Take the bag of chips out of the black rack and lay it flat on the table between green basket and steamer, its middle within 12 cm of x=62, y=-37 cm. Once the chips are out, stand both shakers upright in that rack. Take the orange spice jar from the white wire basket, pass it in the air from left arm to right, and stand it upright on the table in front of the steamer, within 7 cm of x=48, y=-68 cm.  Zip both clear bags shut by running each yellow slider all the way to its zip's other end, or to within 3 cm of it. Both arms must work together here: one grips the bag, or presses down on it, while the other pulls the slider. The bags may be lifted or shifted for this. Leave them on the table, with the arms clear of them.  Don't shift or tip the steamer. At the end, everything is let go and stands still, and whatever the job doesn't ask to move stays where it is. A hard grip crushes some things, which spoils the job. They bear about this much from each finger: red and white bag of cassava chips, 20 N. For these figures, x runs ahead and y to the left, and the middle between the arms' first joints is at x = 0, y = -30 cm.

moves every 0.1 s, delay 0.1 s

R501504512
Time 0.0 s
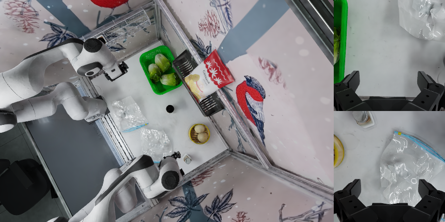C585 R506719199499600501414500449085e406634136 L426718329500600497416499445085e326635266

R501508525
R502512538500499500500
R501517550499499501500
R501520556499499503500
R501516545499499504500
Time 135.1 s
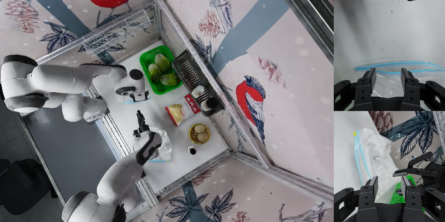C585 R452750269461532586525413543035e440628168 L452758296488597479403483480050e365627287

R527484474498496498500 L503473461
R529486473498496497500 L504473461500497500515
R528489471498495497500 L504473460500497500515
R532490469497494496500 L506473457500497500514
R527490475497495497500 L503475464
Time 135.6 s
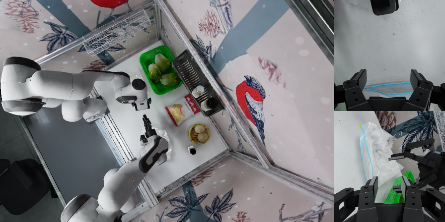C585 R464747260459535584519413546035e439627164 L457754281488597479403484480067e365627285

R530492476497495496500 L504478463501498500518
R531494476496493495500 L505480462501499500518
R535495473495492494500 L507482458501499500517
R530495478496493496500 L506484465
R532497478496493496508 L508488464502499500500
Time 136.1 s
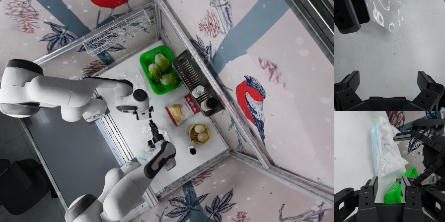C585 R477746251457541580510414550035e441627162 L460750266489597480403486482085e366627283

R533500477496492496508 L510492464502500500500
R537503474495491495508 L513495460502501500500
R532503479496493496500 L511495466
R534504479495493496500 L513498465503501499500
R535506478495491496500 L514499464504501499500
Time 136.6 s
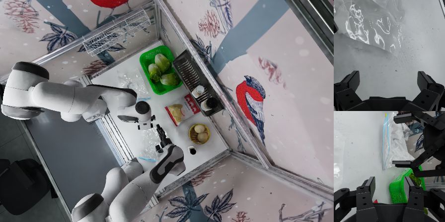C585 R489746243455548576500415553044e444627161 L464751252489598482402487486085e370628280

R538506475495490495500 L516500461504502498500
R533504479496492496500 L513498469505502498500
R535504477496492496500 L514500470506503498500
R536505475496491495500 L515502470507504497500
R540505473495490494500 L517503466507504497500
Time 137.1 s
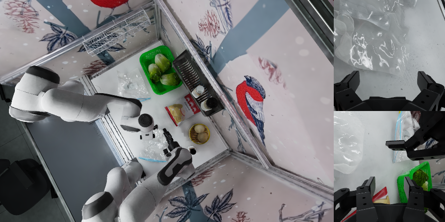C585 R501748235453555569491419558044e451628162 L468754237491598484401489492085e378629278

R534504477497491495500 L515501472506503497500
R535504477497491495506 L516502470507503497500
R535505475497490494506 L518502470507504496500
R539506473496489493506 L520503466507505496500
R533504477496491495500 L517500472506504496500
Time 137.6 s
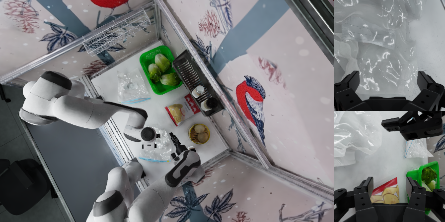C585 R514750227453561563480423560049e458630162 L473758224493599489400493499085e387633274

R532504478497491495500 L518501470507504496500
R530504478497491495500 L519501469507504496500
R531504477496491495500 L521501465507504495500
R525502480497492496500 L519499471506503495500
R522501483497493497500 L519499473506503495500
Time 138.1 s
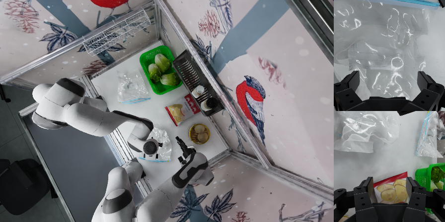C585 R524751221453567558472426562049e464632162 L477763209495600493400495507085e396638269

R517501486498493497500 L518498477506502495500
R515501487498494497500 L518496480506502495500
R512500488498494498500 L517494483506501496500
R511500488498494498500 L516492487506501496500
R509499489498495498500 L514491492506500496500
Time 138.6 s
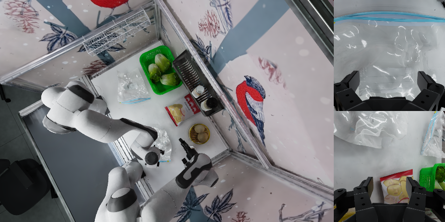C585 R529752218453568556468428562049e467633162 L481766199497600495401497512085e402643265

R509499489498495498500 L513489496506500496500
R507499490499495499500 L512488499506499497500
R508499489498495499500 L510486503506499497500
R510500488498495498500 L509485506506498497500
R511500488498495498500 L508485508506498497500
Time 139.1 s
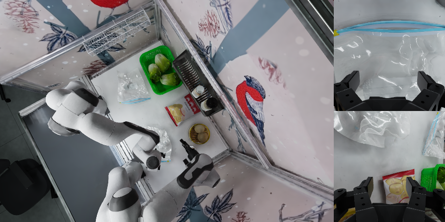C585 R531752217453569554466429562049e468633163 L482768195497600495401498514085e404645263

R510499489498495498500 L507485509506498497500
R507499491499496499500 L507484510506498497500
R505499492499496499500 L507484509506498497500
R503499492499496499500 L506485508504498497500
R503499493499496499500 L503488506503498498500
